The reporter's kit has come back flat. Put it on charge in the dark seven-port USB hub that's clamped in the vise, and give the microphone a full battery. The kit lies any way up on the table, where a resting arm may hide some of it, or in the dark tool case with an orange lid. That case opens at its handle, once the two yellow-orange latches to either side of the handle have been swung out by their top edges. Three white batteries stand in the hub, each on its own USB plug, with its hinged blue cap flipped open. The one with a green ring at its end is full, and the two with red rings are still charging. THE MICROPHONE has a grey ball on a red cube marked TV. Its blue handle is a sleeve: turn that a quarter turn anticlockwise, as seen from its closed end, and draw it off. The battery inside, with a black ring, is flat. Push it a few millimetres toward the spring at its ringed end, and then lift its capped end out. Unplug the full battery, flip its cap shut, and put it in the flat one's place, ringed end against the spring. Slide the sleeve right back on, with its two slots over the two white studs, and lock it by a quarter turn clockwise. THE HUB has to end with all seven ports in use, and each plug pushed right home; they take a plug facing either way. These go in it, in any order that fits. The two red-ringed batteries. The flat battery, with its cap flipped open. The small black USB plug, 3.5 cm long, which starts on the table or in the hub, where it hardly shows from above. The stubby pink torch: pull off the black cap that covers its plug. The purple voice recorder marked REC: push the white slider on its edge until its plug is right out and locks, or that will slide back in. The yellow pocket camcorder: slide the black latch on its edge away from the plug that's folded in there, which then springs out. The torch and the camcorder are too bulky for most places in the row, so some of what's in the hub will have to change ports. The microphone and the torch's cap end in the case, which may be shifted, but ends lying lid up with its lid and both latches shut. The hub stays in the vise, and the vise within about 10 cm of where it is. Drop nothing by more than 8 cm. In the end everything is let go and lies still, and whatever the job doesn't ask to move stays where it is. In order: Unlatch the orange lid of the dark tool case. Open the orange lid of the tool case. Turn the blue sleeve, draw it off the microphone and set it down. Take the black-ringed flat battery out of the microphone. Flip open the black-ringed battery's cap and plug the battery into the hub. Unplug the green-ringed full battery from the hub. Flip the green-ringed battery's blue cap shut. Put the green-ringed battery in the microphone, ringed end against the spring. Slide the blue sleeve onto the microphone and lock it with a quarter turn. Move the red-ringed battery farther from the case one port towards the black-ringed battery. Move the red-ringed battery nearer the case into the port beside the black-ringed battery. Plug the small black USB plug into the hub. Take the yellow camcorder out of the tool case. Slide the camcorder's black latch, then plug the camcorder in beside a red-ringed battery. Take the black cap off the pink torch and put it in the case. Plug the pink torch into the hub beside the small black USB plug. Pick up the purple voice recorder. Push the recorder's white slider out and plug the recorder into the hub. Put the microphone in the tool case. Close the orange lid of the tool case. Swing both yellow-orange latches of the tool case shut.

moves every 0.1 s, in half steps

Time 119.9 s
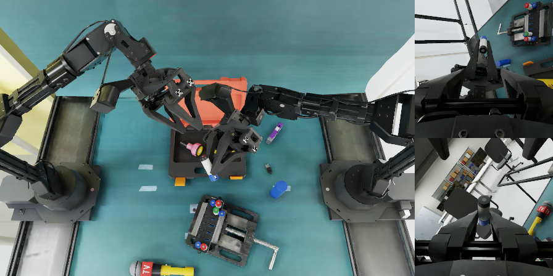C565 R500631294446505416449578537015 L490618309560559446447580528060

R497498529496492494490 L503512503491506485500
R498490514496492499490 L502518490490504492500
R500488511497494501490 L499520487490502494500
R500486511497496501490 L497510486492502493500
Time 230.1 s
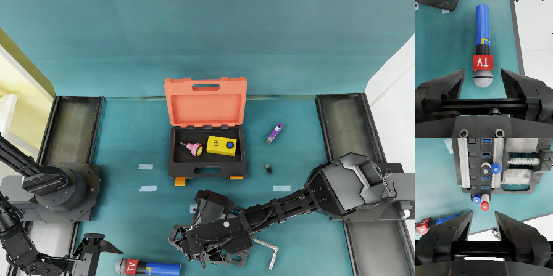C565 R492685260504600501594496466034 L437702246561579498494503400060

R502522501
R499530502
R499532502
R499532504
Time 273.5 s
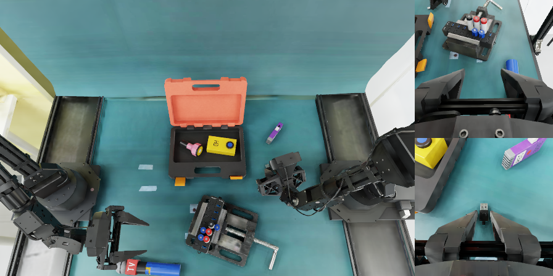C565 R548715320481570569596498528017 L457688264583556504503504400061

R501496498500498500480
R500496500500498500486
R500496500500500500486
R500498500500500500486
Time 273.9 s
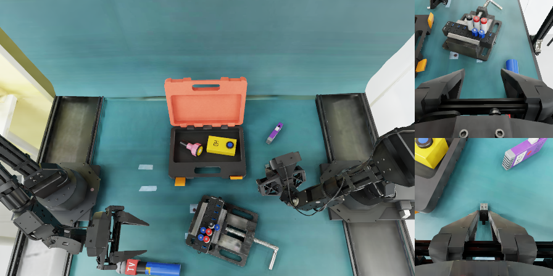C565 R548715320481570569596498529014 L457688264583556504503504400061

hold
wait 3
R500470500
R500440500
R500444500
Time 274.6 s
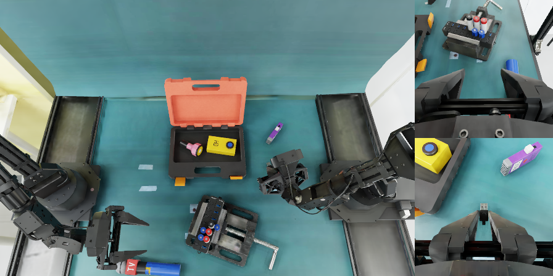C565 R549708321481570569595497530014 L457688264583556504503504400061

R498444499496510505490
R494438500493516506490
R494452493486526503490
R496472488478532500490
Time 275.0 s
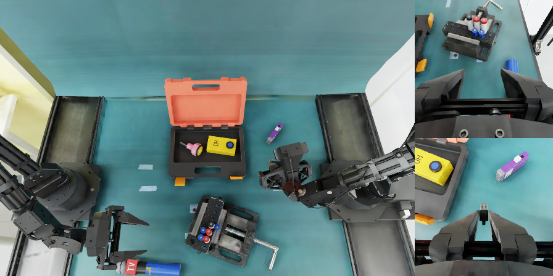C565 R548699320487573567598499520014 L457688264583556504503504400061

R498494478471534492490
R497502471467532491490
R493508465465530490490
R490512459463528489490
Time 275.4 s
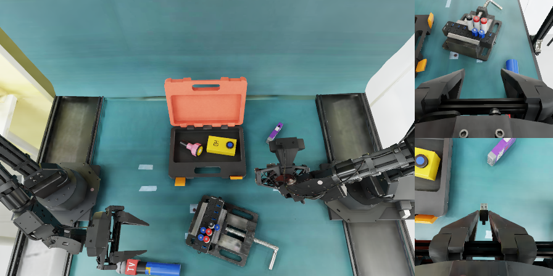C565 R548699316503585552600496502014 L457688264583556504503504400061

R486512454463526491490
R481512451460524492490
R476510447459520494490
R470510445457520495490
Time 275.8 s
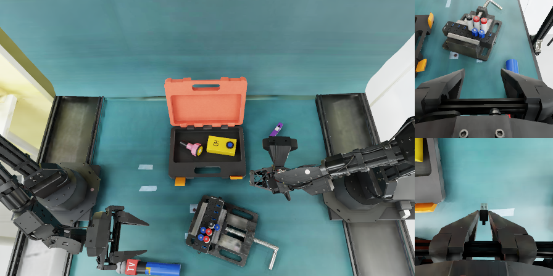C565 R546700308513595530599489491014 L457688264583556504503504400061

R462506444456518497490
R458502444457518500490
R452498444456518502490
R447496444455516504490
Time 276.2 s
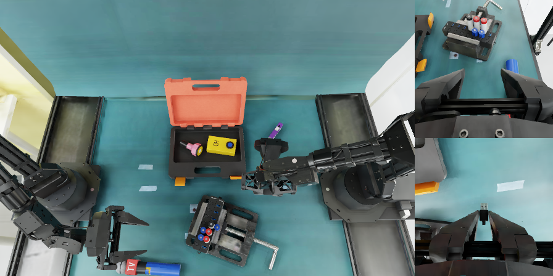C565 R540700300515599502598485485014 L457688264583556504503504400061

R442492446457514506490
R437486449456516508490
R431482451454516512490
R425480455455516514490
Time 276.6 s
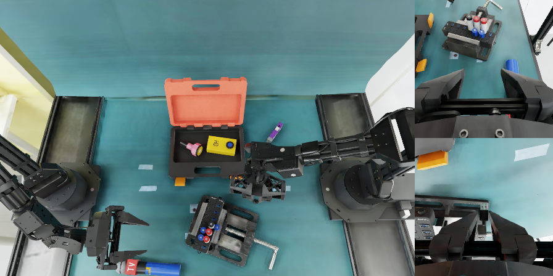C565 R530698292510596475597485482014 L457688264583556504503504400061

R421476460456516517490 L524494505499482504500
R417472464458514518490 L548490509498468506500
R415470470458516520490 L566490514496458509500
R415468476459516520490 L566492514496456511500
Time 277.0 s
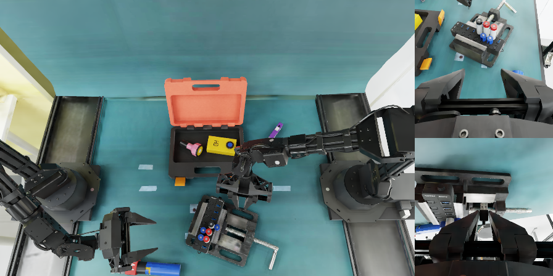C565 R518694286499588452597489479014 L465687266578560518521503402061

R439480486472514515490 L544494509496470509500
R443482492477514514490 L536498506496476509500
R445484493480512513490 L533500503496478509500
R443484496480512513490 L535500505496476509500
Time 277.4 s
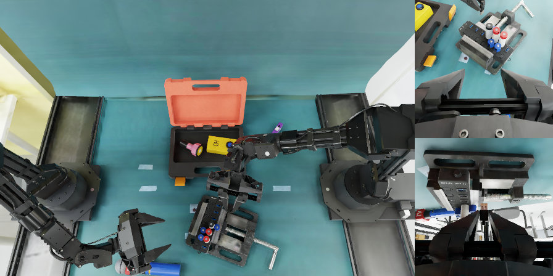C565 R510692285490580440596493475014 L471688268570565529536504407061

R451484499484512513490 L528500505495482507500
R461496500487510510490 L525500503496484505500
R471508503491508507490 L523498503496486505500
R475512503493508506490 L521498502498488506500
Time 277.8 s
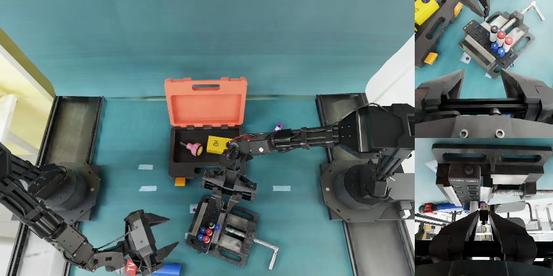C565 R506692285485575436596495472014 L475689269564568535545504411061

R477510504494508504490 L520498499496488505500
R478510502494508504490 L519500501496488505500
R481512503494506504490 L519498501496490505500
R480510503494506504490 L520496499497492503500
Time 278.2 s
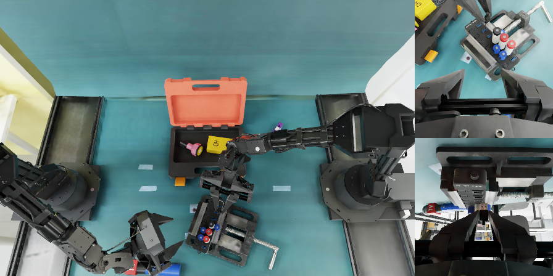C565 R504695285482573434595496470014 L477690270559571538550504414061

R486506503497506503490 L513494499497494501500
R488502502 L508494497
R490498503 L506492496
R491498501 L506490496
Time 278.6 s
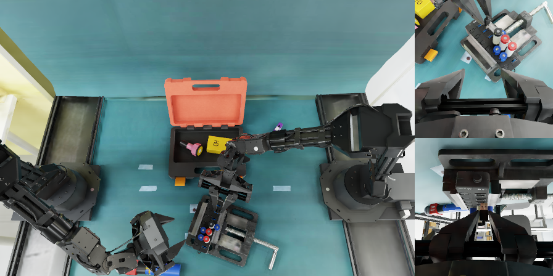C565 R503695285481573434595496469014 L478691270558572539552504415061

R491498501 L506490496
R491498501 L506492496
R493498501 L503494499
R496498500 L503496499
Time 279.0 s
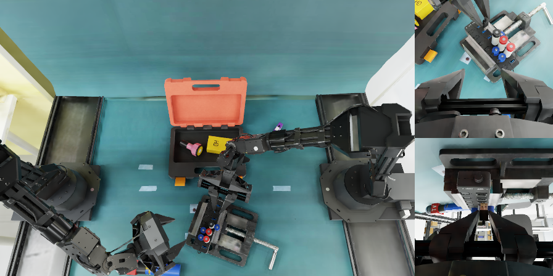C565 R503695285480572434595496468014 L478690270558572539552504415061

R496498500 L502496501
L502496501
L501496498
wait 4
R497498497501498498490
R494494493
R494486493
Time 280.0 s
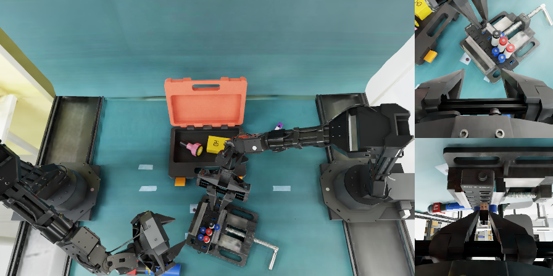C565 R501694286480572434594496467014 L479690270558572539552504415061

R499484493
R501490492
R503494493
R503500493
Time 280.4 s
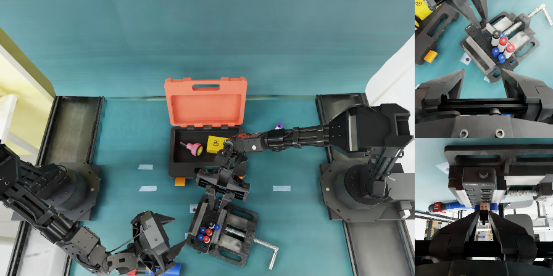C565 R501694286480572434594496467014 L479690270558572539552504415061

R503506493
R503506493
R503510493
R505512493
R506512491
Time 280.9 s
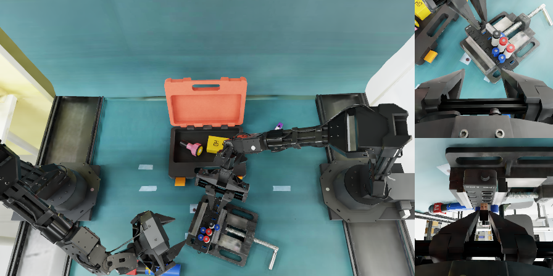C565 R501695286480572434594497467014 L479690270558572539552504415061

R506506491
R507506492
R508504490
R507506492
R507504492
R507504492
R506504491
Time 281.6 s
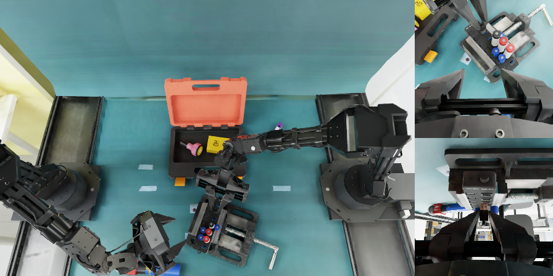C565 R501695286480572434594496467014 L479690270558572539552504415061

R505502493
R502500494
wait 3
R499500502
R502500501
R502504501
R499504502
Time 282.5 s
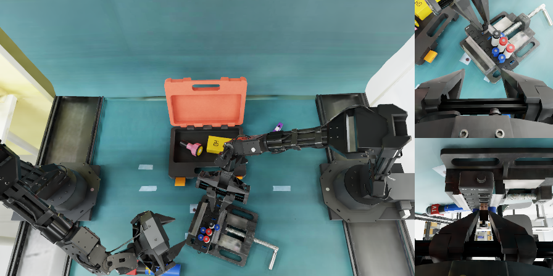C565 R502696285481572434595496468014 L479690270558572539552504415061

R499506502
R502506501
R502508501
R502510501
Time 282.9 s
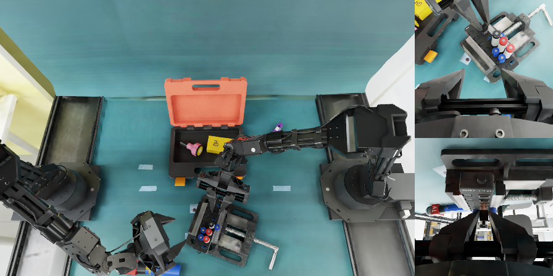C565 R502696285481572434595496468014 L479690270558572539552504415061

R502512501
R502512501
R499508502
R502510501
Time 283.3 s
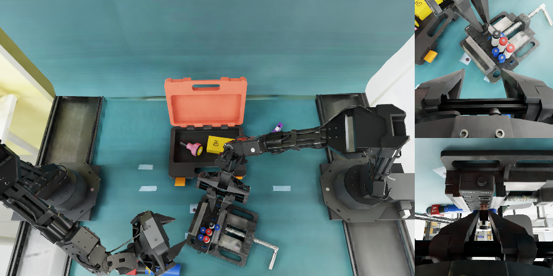C565 R502697285480572434595496468014 L479690270558572539552504415061

R502508501
R502508501
R502508501
R502508501
R502508501
R504508501
R502492501
R498476499500498500490
R497474501
R496468500
R493470501
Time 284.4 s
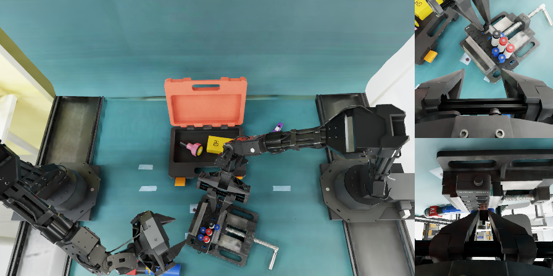C565 R502697285483572433595494469014 L479690270558572539552504415061

R489472500502498505490
R490480503502500505490
R491486501501500507490
R491486501501500507490
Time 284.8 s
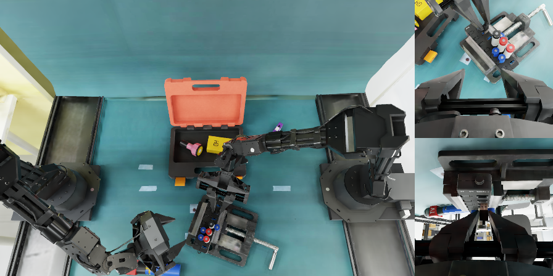C565 R502697285483573434595494469014 L479690270558572539552504415061

R494490500
R496494500
R496494499
R496494499
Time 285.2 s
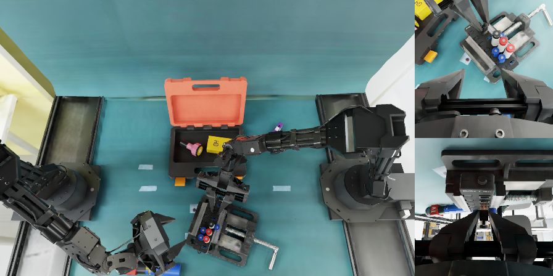C565 R501697285481573434595496469014 L479690270558572539552504415061

R498494499
R498494499
R499494497
R498494499
R498492499
R498494499
R501496498
R501496498
R498494499
R500496500
R500496500
hold
R499496502
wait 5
R500474500
R500452500
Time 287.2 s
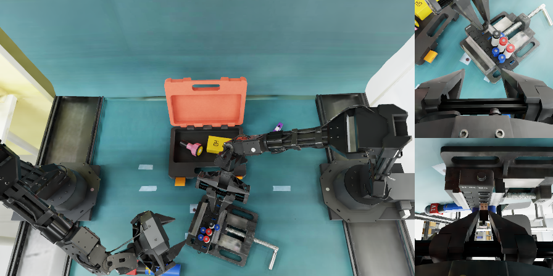C565 R502694285482572434595496469014 L479690270558572539552504415061

R497436501
R495430502
R495454502
R495478502
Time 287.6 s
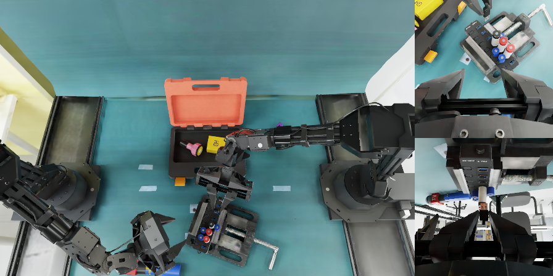C565 R502685284482572434595496469014 L479690270558572539552504415061

R494492504
R495496502
R492496503
R495498502
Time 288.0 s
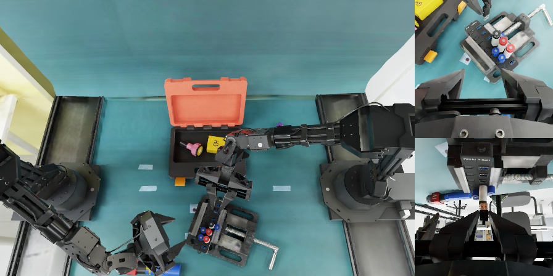C565 R502684285481572434595496469014 L479690270558572539552504415061

R495498502
hold
hold
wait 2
L516504498494514504500
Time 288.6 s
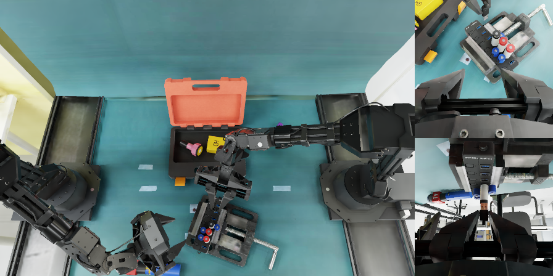C565 R501684285481572434595497469014 L479690270558572537551504414061

L529510497489528511500
L536514502485536511500
L532518506485538509500
L523520507487540506500
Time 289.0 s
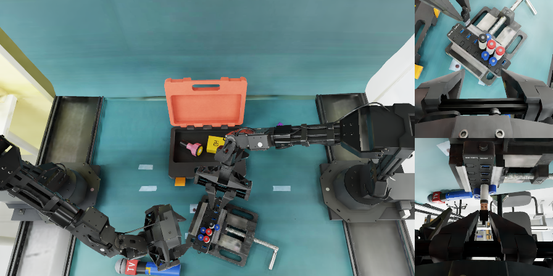C565 R501684285481572434595497469014 L485692269561577519530500405061

L517522505486540503500
R502504501 L512522507486540498500
L512520507485540494500
L507518509487540488500
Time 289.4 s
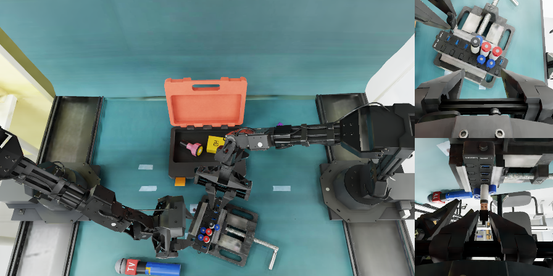C565 R501684285481572434595497469014 L488695270564577497504493400061

L504518510486538486500
L502514512489536480500
L501510513488534476500
L498510516486530471500
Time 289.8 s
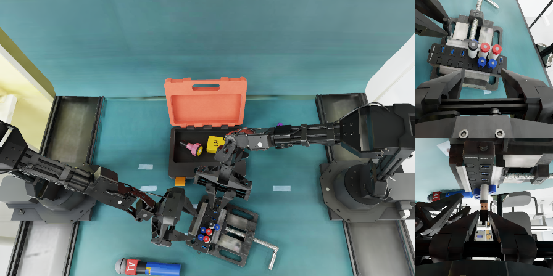C565 R501684285481572434595497469014 L489696271570567477478490403061

L495512522485524468500
L493508527486518466500
L489506532489514463500
L487504538490506461500
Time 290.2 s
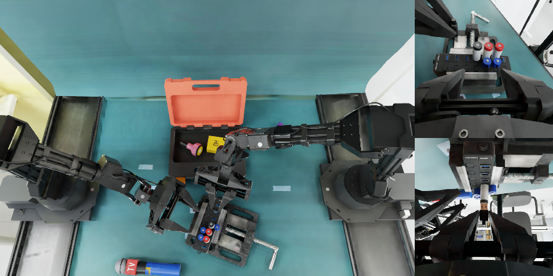C565 R501684285481572434595497469014 L488696276580548464463492408061

L485502543490502459500
R505522504 L483502547492496462500
R506538507 L484504545491492468500
R507548509498502499490 L484506539493490475500
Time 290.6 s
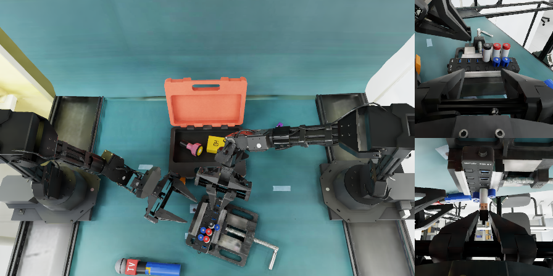C565 R502687285481572434595497470014 L486695282588528462461498408061

R504536510 L486506529495492485500
R503528508 L485508526496492488500
R502524505 L485510526496490488500
R502522505 L485510526496490490500
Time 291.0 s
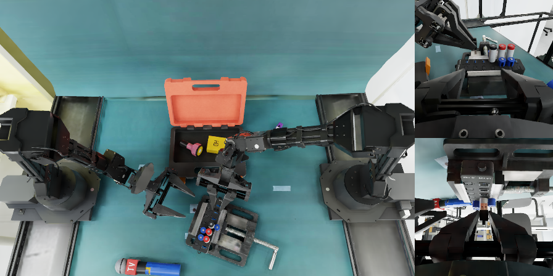C565 R502691285480572433595497469014 L485695286592518465464500407061

R503520503 L486508524497490492500
R503518503 L486510524499490493500
R503520503 L487510523499492493500
R503518503 L487512523497492492500
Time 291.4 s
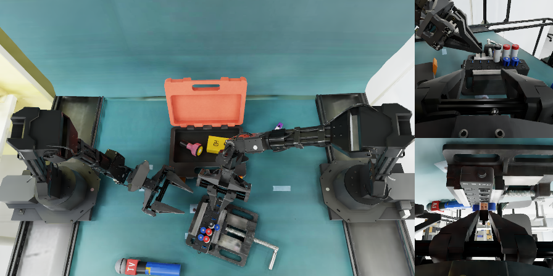C565 R502694286480572433595497469014 L484695289594512467467502406061

R503514503 L485510520498492495500
R503512503 L488508513498494499500
R503508503 L491508507
R503506503 L491510505
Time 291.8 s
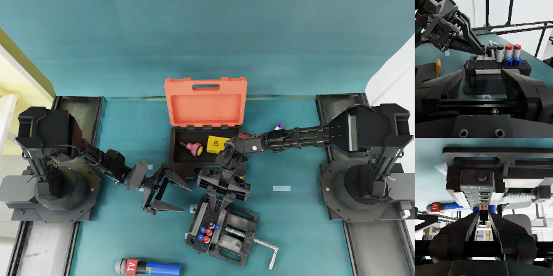C565 R502695286480572433595497469014 L483695290594510469468502405061

R503504503 L491510507
R501506503 L493510508
R503504503 L493506506
L496504505
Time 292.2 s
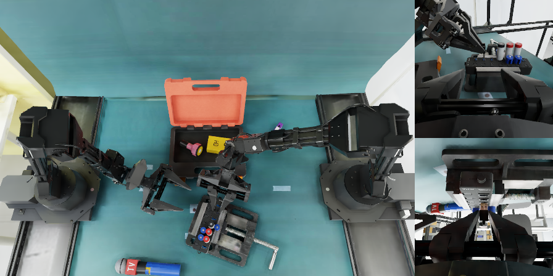C565 R502695286480572433595497468014 L482696291595511470470501405061

L497504501
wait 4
R498502499
hold
R498504499
